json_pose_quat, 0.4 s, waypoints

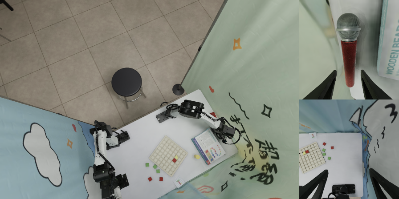R 277 -276 308, 50 -1 -87, -1 -100 1, 94. L 264 513 64, 4 40 -91, -14 -90 -41, 56. Camera 133 -10 1358, -22 11 -97, 46 89 0
{"right": {"position": [0.277, -0.276, 0.308], "rotation": [0.005, 0.966, -0.002, 0.257], "gripper": 0.094}, "left": {"position": [0.264, 0.513, 0.064], "rotation": [0.207, -0.976, 0.071, -0.006], "gripper": 0.056}}

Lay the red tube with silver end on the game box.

{"left": {"position": [0.269, 0.530, 0.031], "rotation": [0.204, -0.976, 0.069, -0.007], "gripper": 0.055}}
